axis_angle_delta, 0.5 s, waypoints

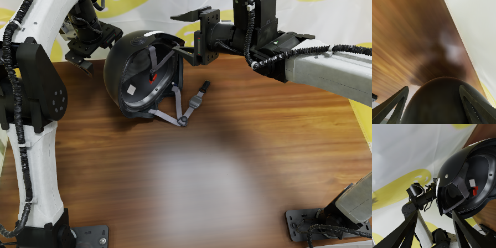R 404 29 235, 49 80 -34, -53 -3 -85, 64. L 436 226 112, -5 -4 -100, 82 -57 -2, 94. Camera -31 60 674, 43 -7 -90, -8 -100 4

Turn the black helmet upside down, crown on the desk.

right position: 0.3 0.0 -2.4; rotation: -0.32 0.88 -0.35 6.5; gripper: 6.3
left position: 0.0 0.0 0.0
